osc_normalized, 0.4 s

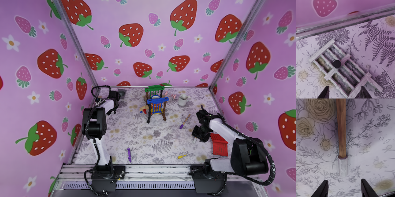R 199 -282 57, -2 4 -100, -58 -82 -2, 44. L 432 407 72, 28 61 -74, 93 -36 6, 41. Camera -124 55 882, 64 0 -77, 0 -100 -1

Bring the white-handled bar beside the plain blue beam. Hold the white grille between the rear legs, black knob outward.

[0.000, 0.000, 0.000, 0.000, 0.000, 0.000, 0.06, -0.009, 0.020, -0.020, 0.011, 0.001, 0.022, 0.11]
